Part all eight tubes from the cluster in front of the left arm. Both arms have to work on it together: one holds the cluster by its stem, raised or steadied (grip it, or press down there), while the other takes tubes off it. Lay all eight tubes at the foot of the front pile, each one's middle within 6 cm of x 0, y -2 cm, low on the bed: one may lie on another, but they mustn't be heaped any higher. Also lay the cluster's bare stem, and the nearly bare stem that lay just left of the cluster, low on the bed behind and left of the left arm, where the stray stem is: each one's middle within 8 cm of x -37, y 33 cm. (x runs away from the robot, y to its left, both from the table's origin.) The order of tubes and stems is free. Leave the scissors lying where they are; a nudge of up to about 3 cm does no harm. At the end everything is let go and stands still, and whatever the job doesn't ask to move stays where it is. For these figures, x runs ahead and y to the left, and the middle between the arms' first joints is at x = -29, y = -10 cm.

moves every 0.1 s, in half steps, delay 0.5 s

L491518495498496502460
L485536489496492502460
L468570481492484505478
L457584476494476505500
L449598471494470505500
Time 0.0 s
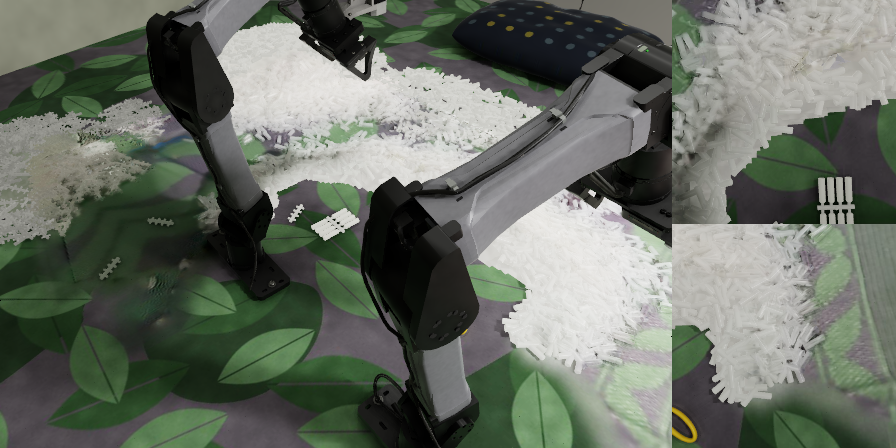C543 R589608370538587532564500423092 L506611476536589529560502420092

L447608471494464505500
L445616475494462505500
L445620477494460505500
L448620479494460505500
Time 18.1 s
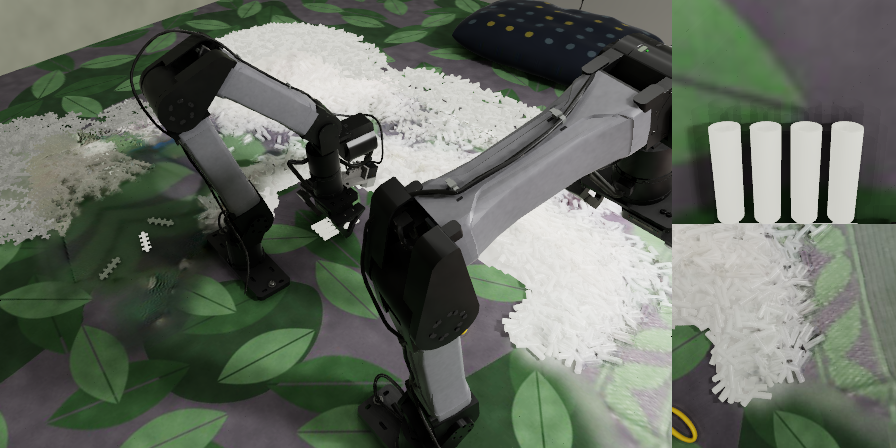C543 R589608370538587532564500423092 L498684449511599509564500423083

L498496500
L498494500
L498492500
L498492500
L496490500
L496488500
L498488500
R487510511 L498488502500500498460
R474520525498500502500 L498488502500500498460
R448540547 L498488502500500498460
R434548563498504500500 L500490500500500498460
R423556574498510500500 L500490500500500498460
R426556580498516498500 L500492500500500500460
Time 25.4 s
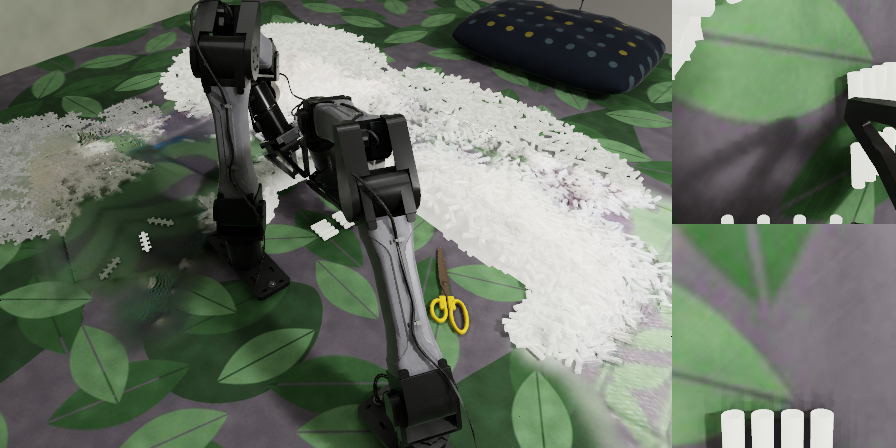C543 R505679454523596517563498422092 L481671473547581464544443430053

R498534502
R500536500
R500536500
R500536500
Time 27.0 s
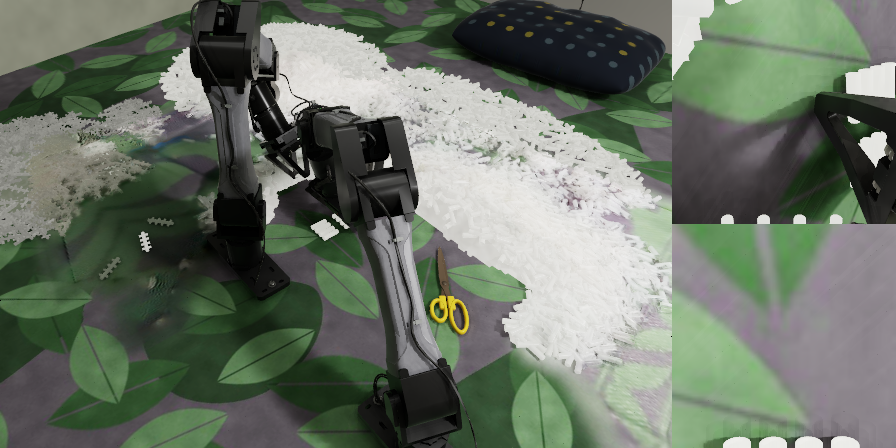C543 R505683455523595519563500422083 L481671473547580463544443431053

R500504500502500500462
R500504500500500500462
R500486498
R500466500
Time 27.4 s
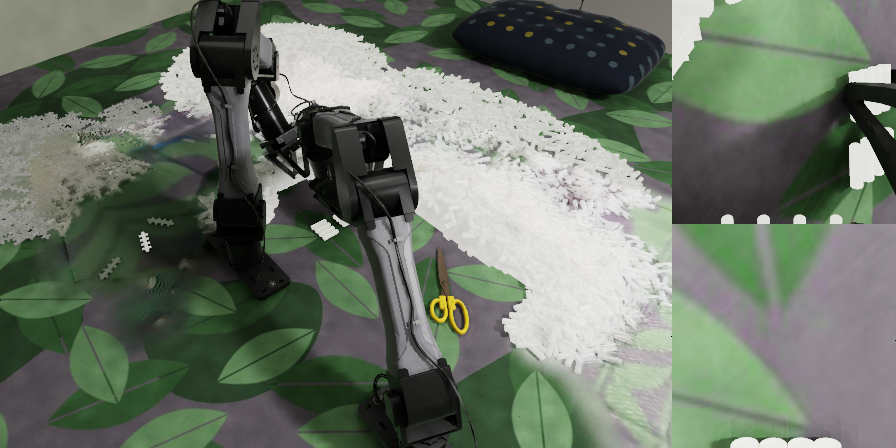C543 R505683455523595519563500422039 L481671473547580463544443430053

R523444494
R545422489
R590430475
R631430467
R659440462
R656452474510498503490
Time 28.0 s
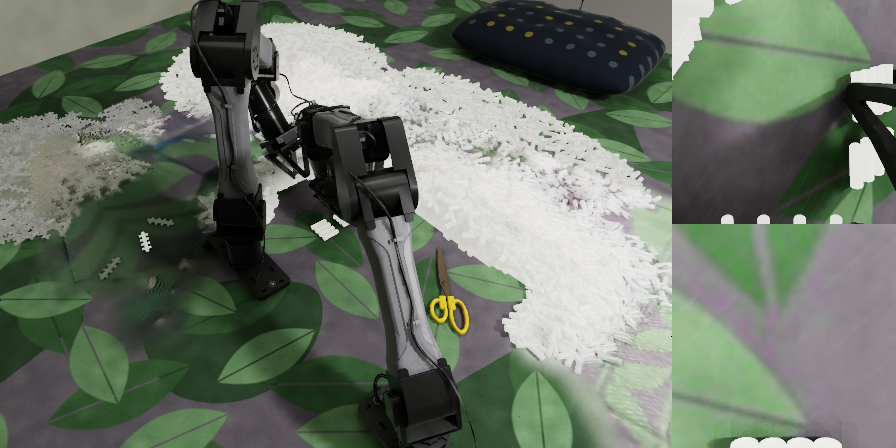C543 R505682455524595518563499422039 L481671473547580463544443430053

R617474488513492505490
R584490496513488505490
R539504508515488507490
R510508517515488507490
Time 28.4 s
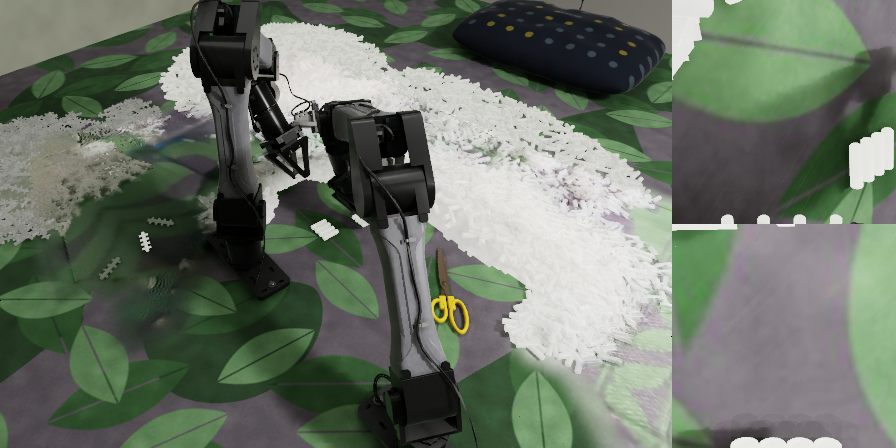C543 R522677447526596512560493420039 L481671473547580463544443430053

R492504523517490508490
R490504525517492508490
R490510519515494509490
R490512517513494509490
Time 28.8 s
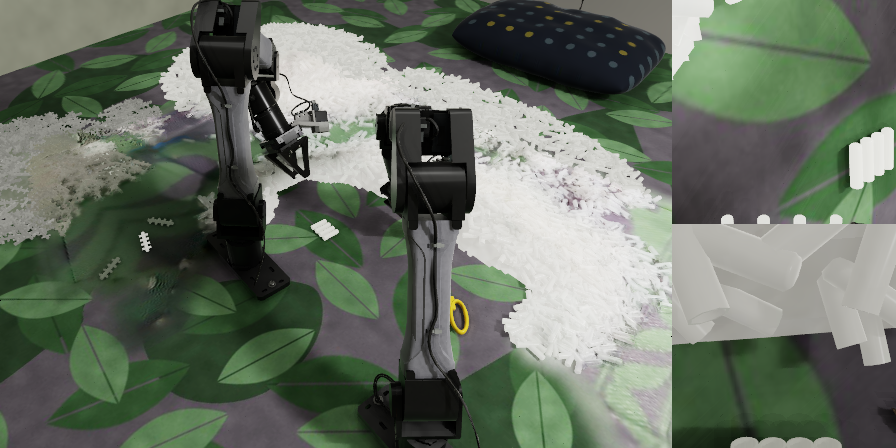C543 R541680442528596509559491419039 L481671473547580463544443430053

R489506515511494509490
R489504515509494509490
R489502511507494509490
R489502511507496509490
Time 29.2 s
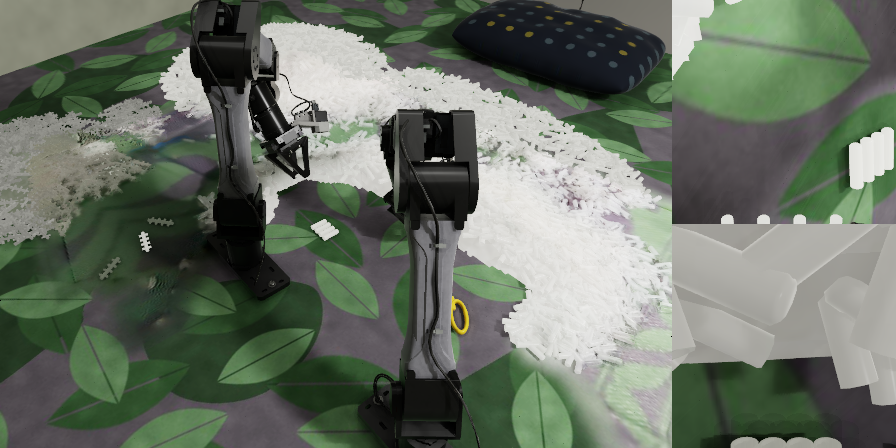C543 R542683443528595513560493421039 L481671473547580463544443430053

R489502509507496509490
R491502509507496509490
R491504507507496507490
R491502507507496507490
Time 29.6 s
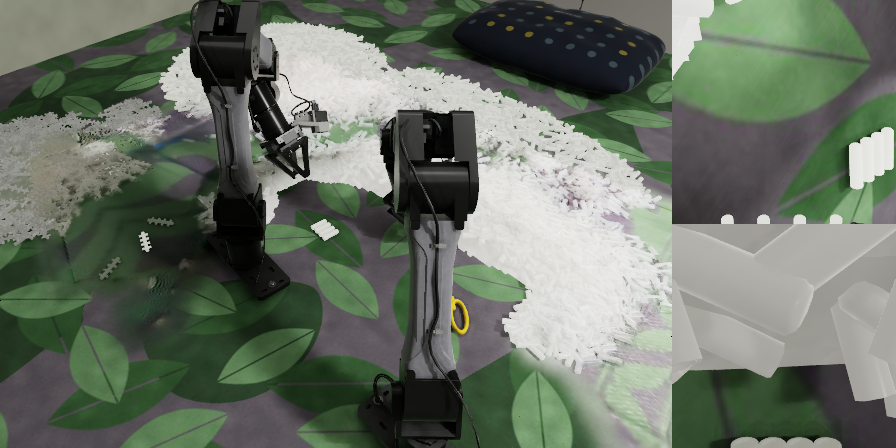C543 R542683443528595514561494421039 L481671473547580463544443430053

R491502507507496507490
R491502507505496510515
R491500507505496508515
R491498507507496507514
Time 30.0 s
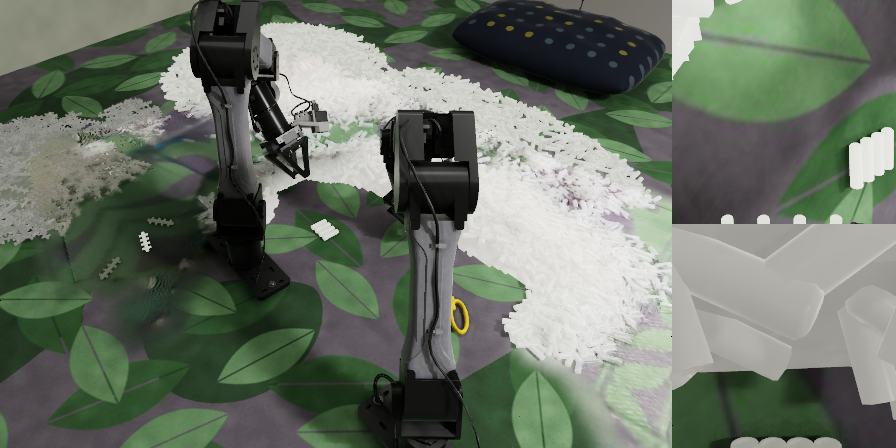C543 R541683444527595515561495421039 L481671473547580463544443430053

R491498507505496510500
R492478505505496508500
R494460503503498506500
R472438503501498506540
R452416505499498506540
R406428507497498512520
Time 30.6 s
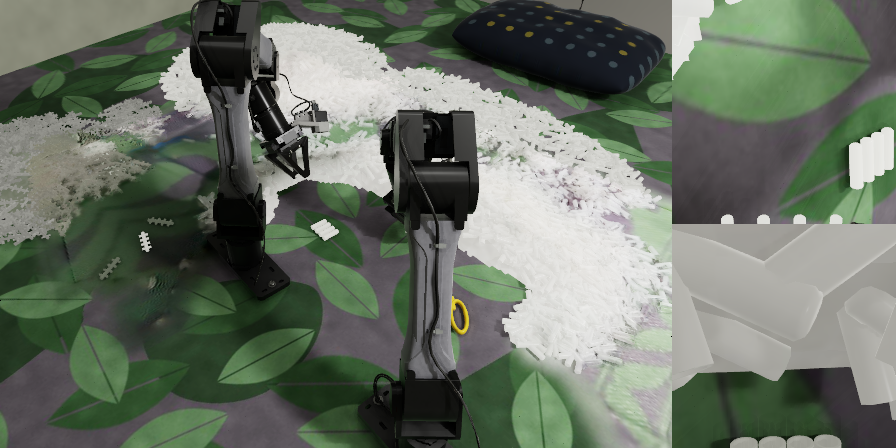C543 R542683444527595515561495421052 L481671473547580463544443430053

R365456501494498519500
R342486490488500523500
R336512484483502528500
R350522483479504528500
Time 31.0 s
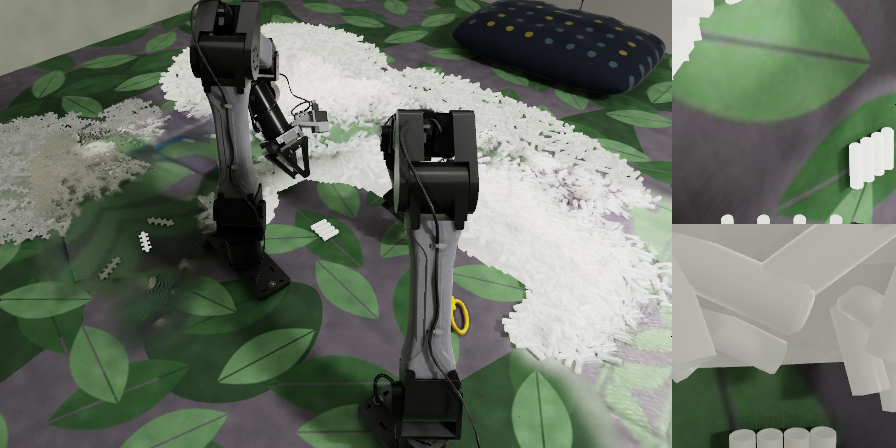C543 R540679445527595514561494421091 L481671473547580463544443430053

R362516484481506528500
R390508485484508524500
R414502483486508521500
R450500481487506515500
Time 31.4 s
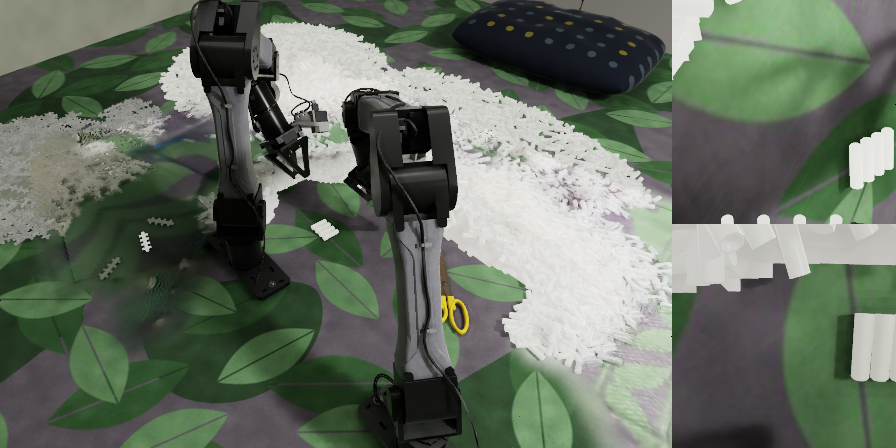C543 R517673448521596516565498424091 L481671473547580463544443430053

R474500482489506513500
R488500485491504509500
R491500489493504509500
R491500491493502509500
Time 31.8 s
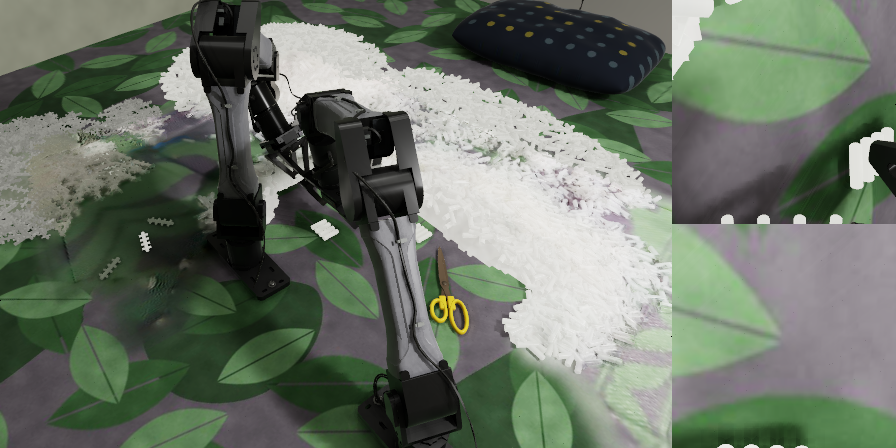C543 R498675448513599511565500424091 L481671473547580463544443430053

R491500493493502509500
R491500493495502509500
R491500493495502509500
R491500493495502509500
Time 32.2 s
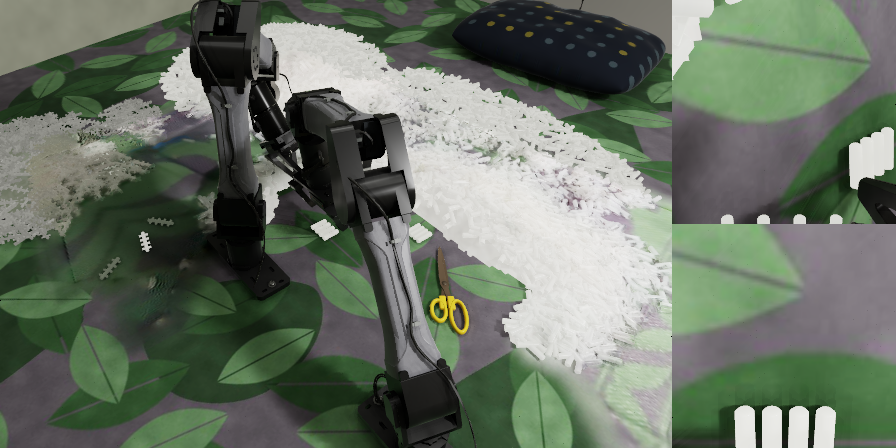C543 R496676447512599509564499423091 L481671473547580463544443430053

R491500493495502509500
R491500493495500509500
R491500493495500509500
R491500493495500509500
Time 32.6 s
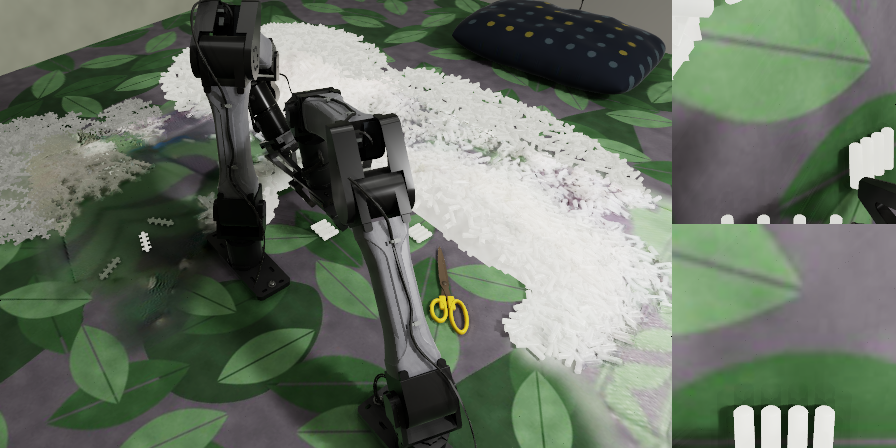C543 R496676447512599508564499423091 L481671473547580463544443430053

R491500493495500509500
R491500493495500509500
R493500493495500509500
R497500494497500506500
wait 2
R504498500
R504498500
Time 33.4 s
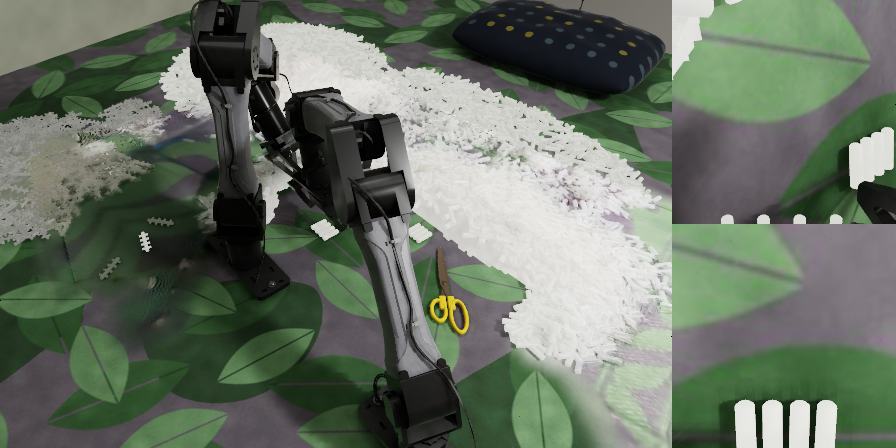C543 R495676446509599507564500423091 L481671473547580463544443430053

R504498500
R504498500
R504498500
R504498500
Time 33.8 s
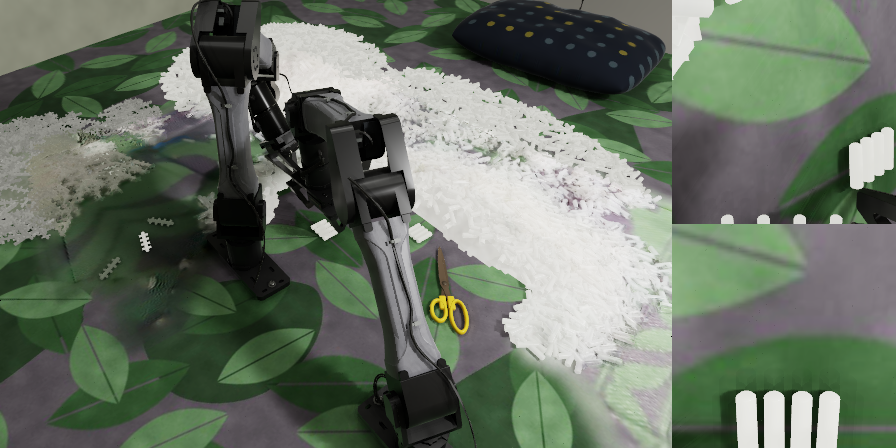C543 R494676446508599507564500423091 L481671473547580463544443430053

R504498500
hold
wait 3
R500504498
R500510498
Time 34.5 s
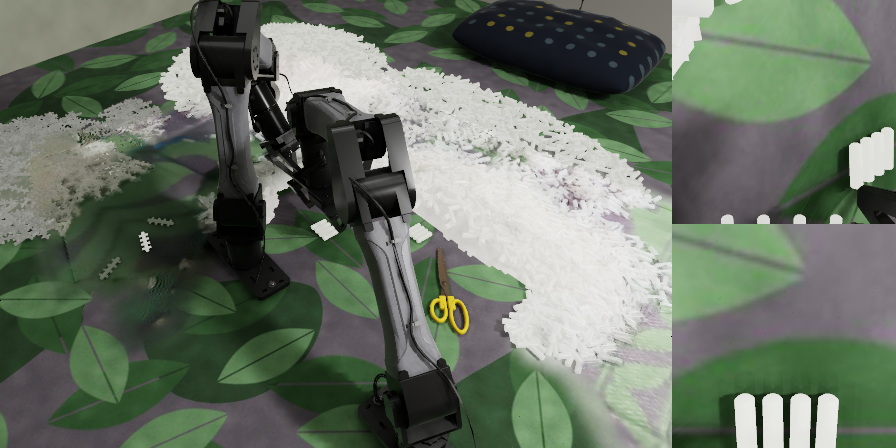C543 R494676446508600506563500423091 L481671473547580463544443430053

R500514498
R500520498
R498522502
R497520506
R495520511
R495524513
R493524513
R493524513
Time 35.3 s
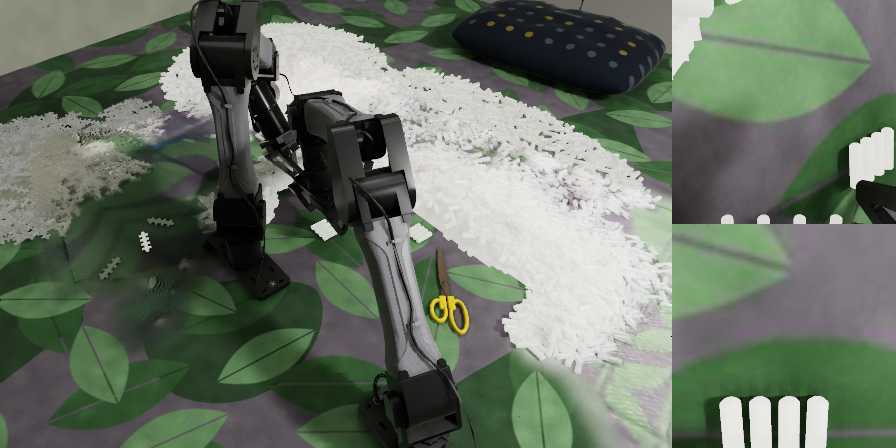C543 R495677445508600504563498423091 L481671473547580463544443430053

R495526513
R495528511
R495530511
R495532511
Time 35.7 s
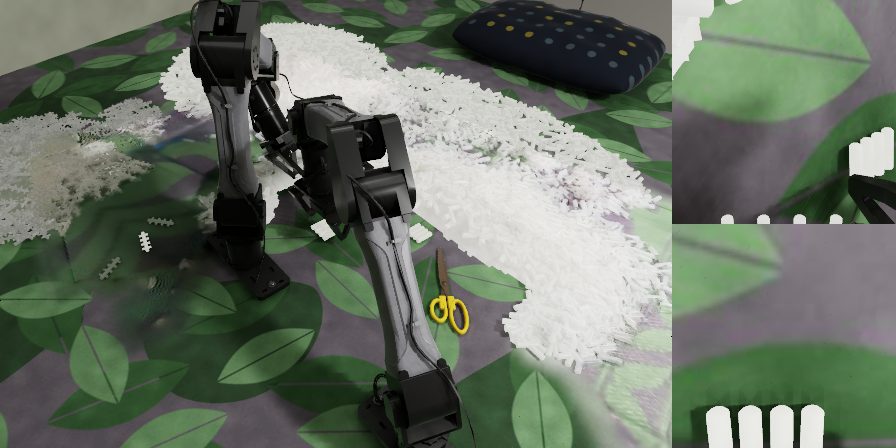C543 R495680444508600504563498423091 L481671473547580463544443430053

R495532511
R495534511
R495536511
R495538509
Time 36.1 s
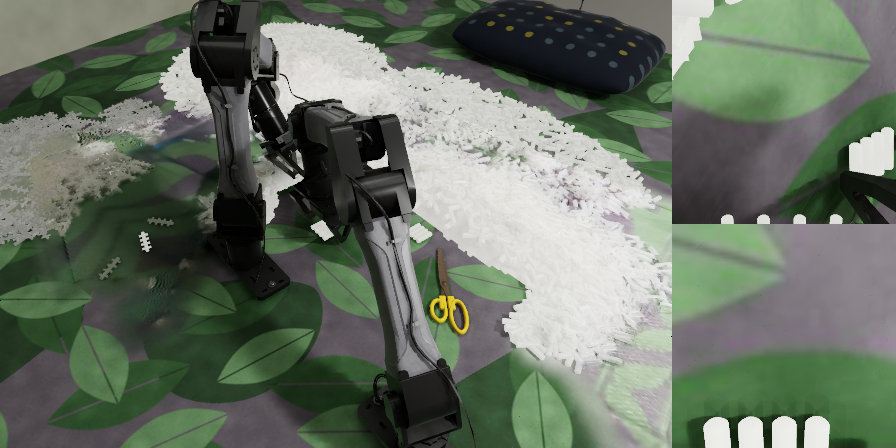C543 R495681444508600504563498423091 L481671473547580463544443430053

R497542508
R497542508
R500500500
hold
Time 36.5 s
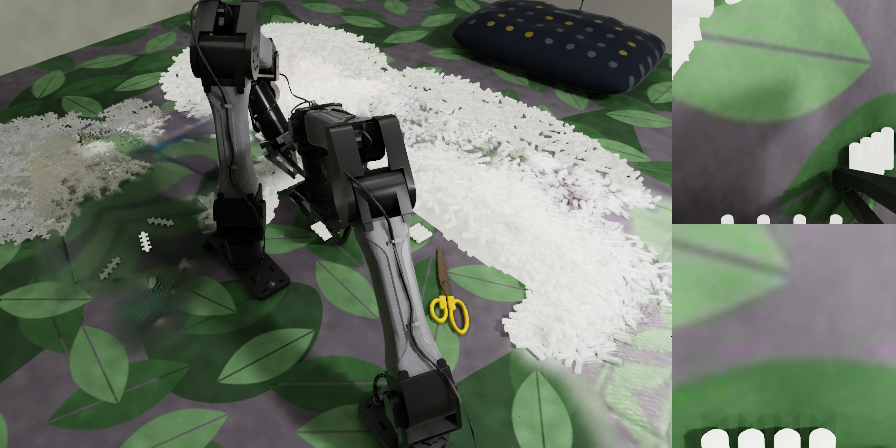C543 R495683445508600505563499423091 L481671473547580463544443430053

R500500502
R500498502
hold
R500498502502500500460
R500498502502500500460
R500498502502500500460
R500500502502500500460
R500500502502500500460
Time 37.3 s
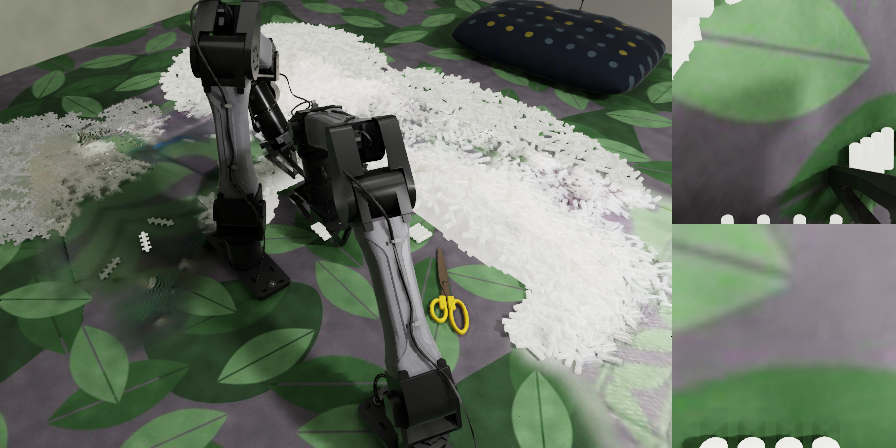C543 R495684445508600505563499423091 L481671473547580463544443430053

R500500502502500500461
R500500502502500500461
R500500502502500500462
R500482502
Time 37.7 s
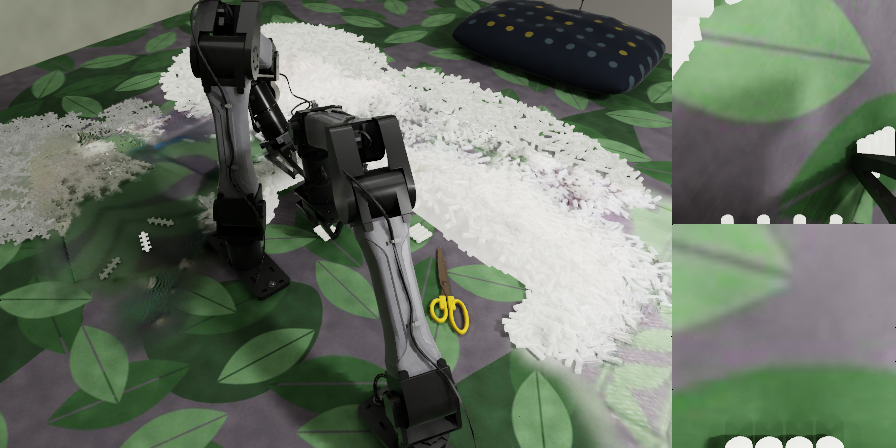C543 R495684445508600505563499423041 L481671473547580463544443430053

R500462502
R522440498
R546418493
R591420487 L485500495505494506490
R625428479508500501490 L471498491509488511490
R646450469 L440496480516474522490
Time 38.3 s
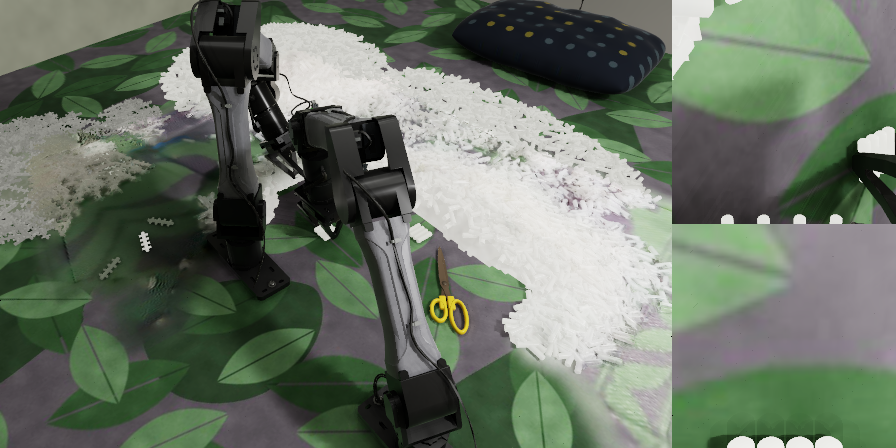C543 R495684444508600505563499423040 L481671473547580463544443430053

R644470475506496501490 L417492472525462534490
R612492491510494503490 L395490470532452543490
R582504500510490503490 L385492471535448549490
R537514512512490503490 L376498470533446553490
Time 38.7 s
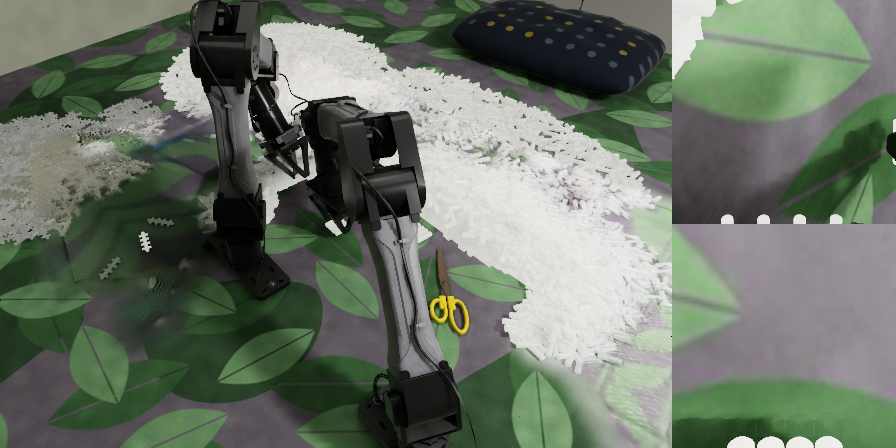C543 R507676441509600503562497421040 L480671473547581464545443432053

R508518521514490503490 L374502468532444555490
R492518525516492502490 L374506462529444553490
R490518525514494503490 L371508459527442552490
R490516525514494501490 L370516449516436539490
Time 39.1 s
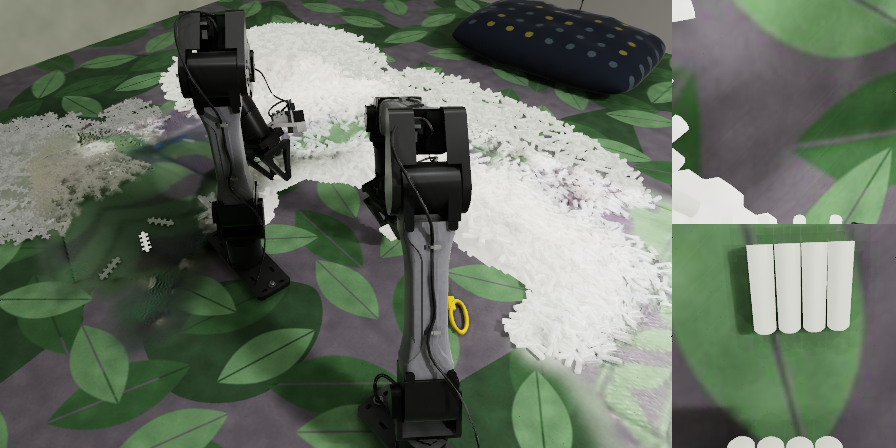C543 R530676434509600499558494419040 L466668467540591486568461438053

R490518525512496501490 L370520443507432527490
R490514521510496501490 L375526436502434518490
R492508519508496501490 L383530433500440516490
R492506517506496501490 L408544449499458514490
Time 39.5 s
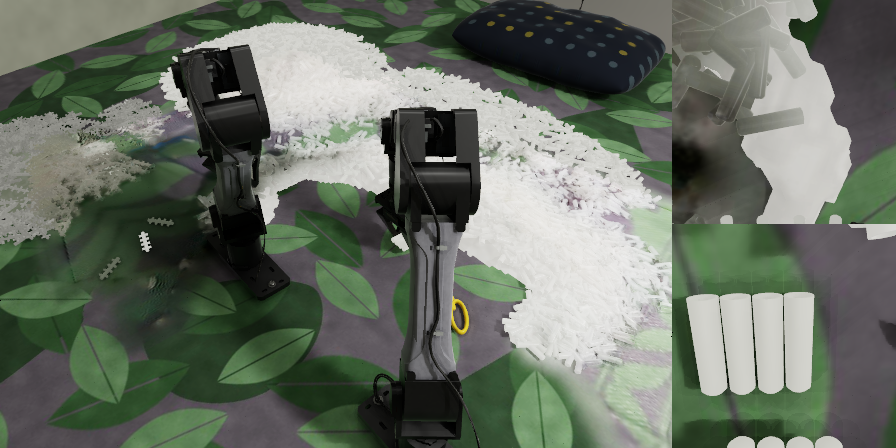C543 R533681434508600501561496421040 L448667460519598510591487460053

R491506513506498501490 L430556465499474514490
R491506511 L454560484499492514490
R491506511 L465556495502498516490
R491504511 L468546501502502518490
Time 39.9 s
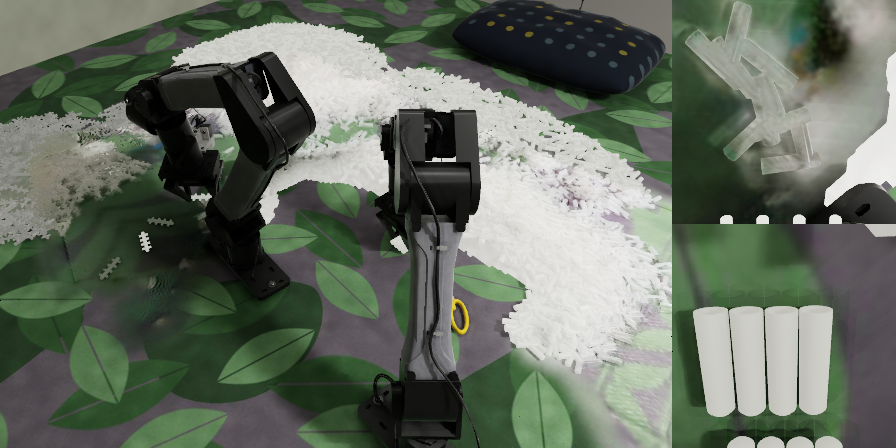C543 R533683435508600504561498421040 L430669449507598517600493504053

R491502513 L472542503502502516490
R491502511 L472528503502502516490
R491502511 L474518503501500514490
R491502511 L476508502499500514490
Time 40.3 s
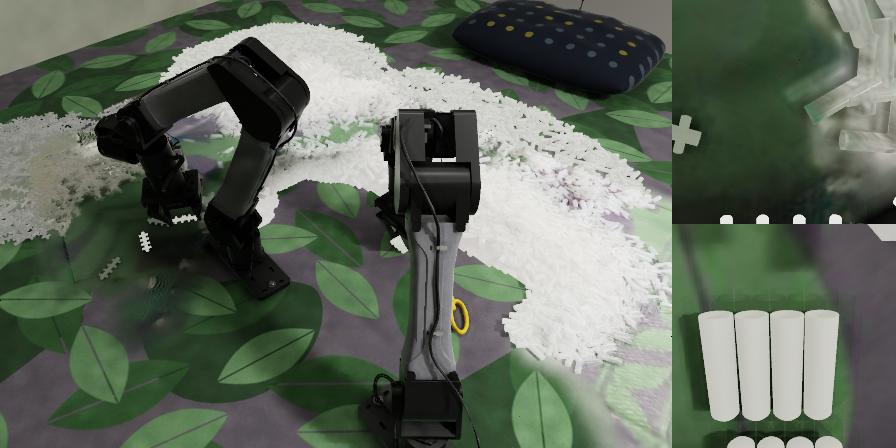C543 R532683435508600504561498421040 L425678444506598516598491516053

R491502511 L480506502499500512490
R491502511 L484506500499500510490
R491502511 L484506498499500510490
R493500509 L486506499499500510490
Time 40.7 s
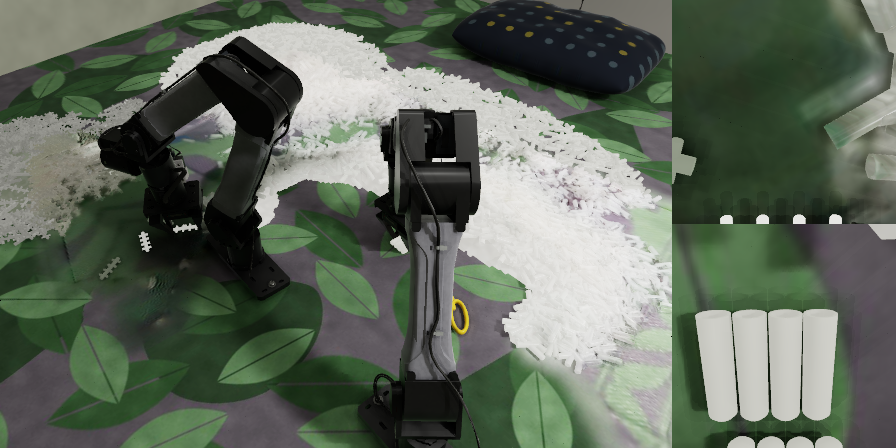C543 R532683435508600504561498421040 L424682444504598517599493515053

R494500505 L486506499499500510490
R494500503 L486506499499500510490
R496502502 L486506499499500510490
R496500502 L486506499499500510490
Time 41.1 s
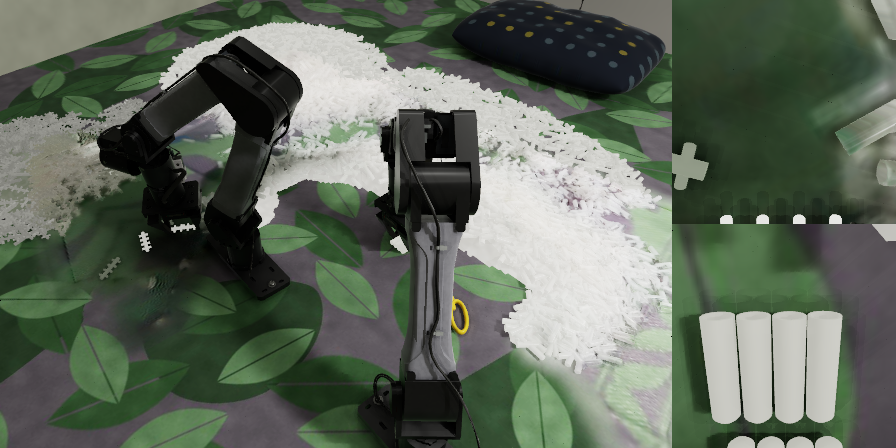C543 R532683436508600505561499421040 L423682444503598517599494515053

R496500502 L486506499499500510490
R496500502 L488506497499500510490
R494502501 L490504497499500508490
R496502500 L492500499
R496500502 L492498501
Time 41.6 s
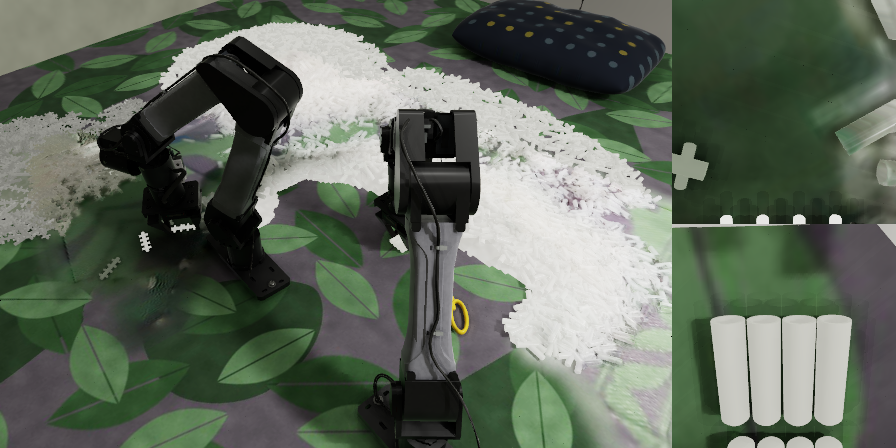C543 R532683436508600506561500421040 L423682444503598518599495515053

R496500500 L494498501
R496500502 L496498500
R494500503 L496498500
R496500502 L496498500
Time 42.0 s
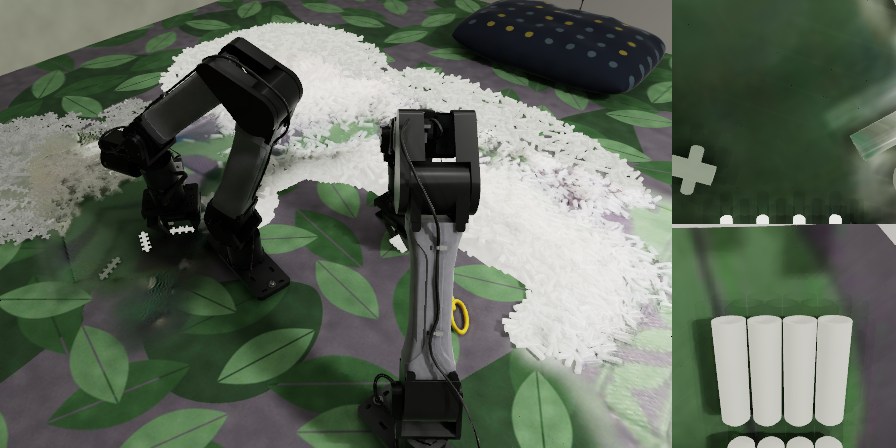C543 R532683436508600506561500421039 L422683444501599517599497515053

R496500500 L496496500
R496500502 L498498500
R496500502 L496498500
R496500502 L496498500
R496500502 L498498500
R496498502500498500515 L498496500500498502516
R496498502500498500515 L498494500500498502516
R496496502500498500514 L496492500500500502514
R496494502 L496492500
R498480504 L496474500
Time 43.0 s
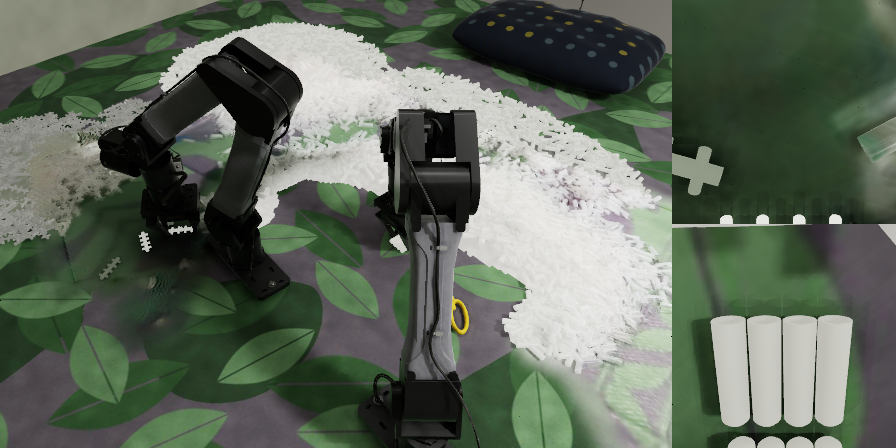C543 R532684436508600506561500421039 L422683444500599517599497515053

R501464506 L498456502
R503434506 L496424500
R503406506504500500500 L498400498
R506384499506500495500 L503388490
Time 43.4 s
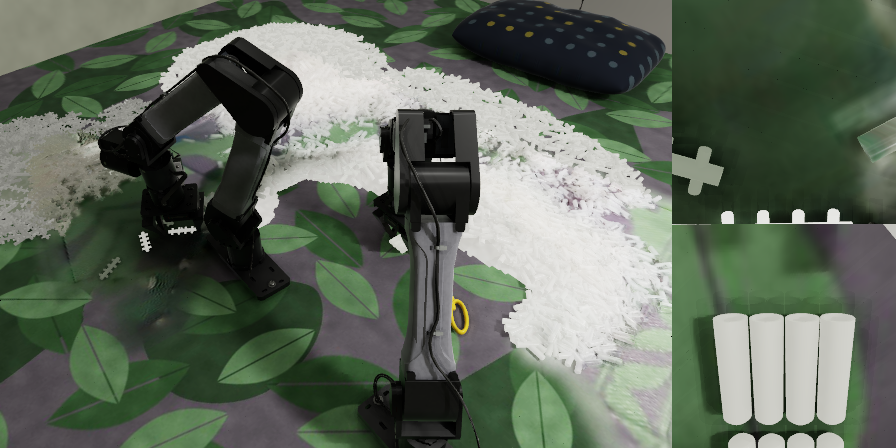C543 R532684436508600506561500421053 L422683444500599517599497515067

R507370489507500491500 L510386479497502492500
R509378485507500489500 L518406474495502490500
R508396483505500487500 L522424476495502488500
R512430483501500488500 L528456483495504488500
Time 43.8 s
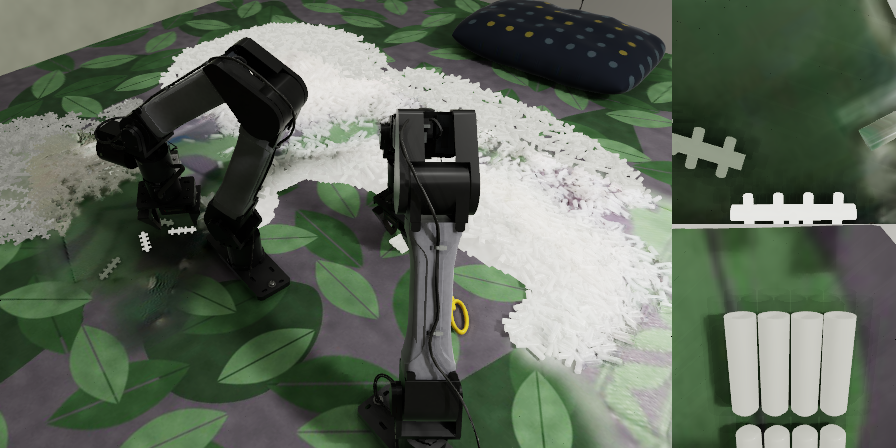C543 R532680438507600506562500421053 L419675445496598519599501515067

R515454484499502488500 L527474487497504490500
R517464486499502490500 L523486490497502492500
R515464492503502490500 L517488492497502494500
R514464497503502492500 L512488495
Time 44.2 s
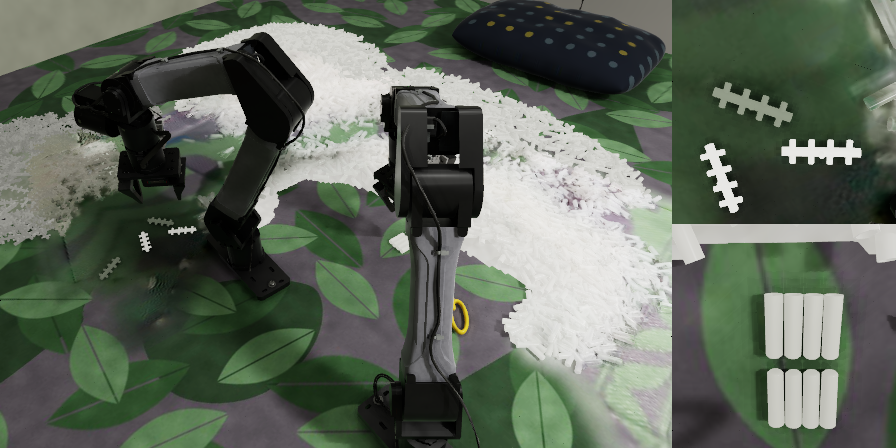C543 R531667439508599510562503422053 L416661444494598519599503516067

R514464497505502491500 L510486495
R514464497505502491500 L508486495
R514464499505502491500 L508486495
R514464499505502491500 L508486497
